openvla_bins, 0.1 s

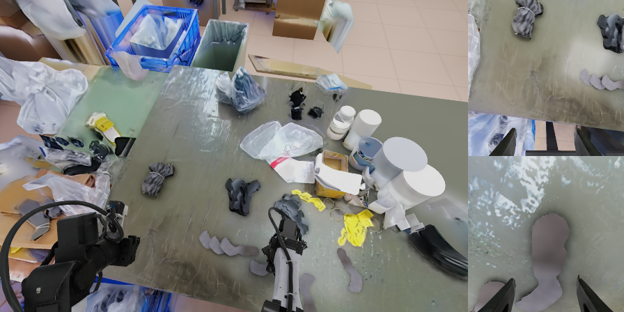R 147 392 859, -1 55 84, 44 75 -49, 60. L -291 228 629, 4 7 100, 100 6 -4, 55. Camera 963, 0 -54 -84

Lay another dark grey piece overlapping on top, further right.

128 131 133 128 128 128 166 128 128 128 128 128 128 153
